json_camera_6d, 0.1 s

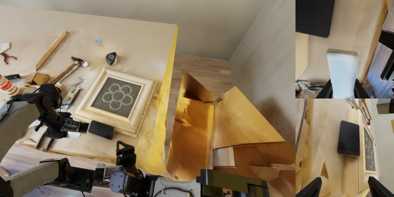R -117 216 625, -49 -41 77, 11 -90 -41, 80. L -342 144 654, 0 54 84, -7 84 -54, 34. Camera 715, 0 -52 -85
{"right": {"position": [-0.117, 0.216, 0.625], "rotation": [-0.863, 0.122, -0.491, 0.109, -0.903, -0.415], "gripper": 0.080}, "left": {"position": [-0.342, 0.144, 0.654], "rotation": [0.998, 0.059, -0.033, -0.068, 0.839, -0.541], "gripper": 0.034}}

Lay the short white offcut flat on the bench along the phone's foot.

{"right": {"position": [-0.084, 0.225, 0.596], "rotation": [-0.858, 0.086, -0.506, 0.161, -0.890, -0.426], "gripper": 0.081}, "left": {"position": [-0.310, 0.160, 0.646], "rotation": [0.977, 0.183, -0.109, -0.213, 0.827, -0.520], "gripper": 0.021}}
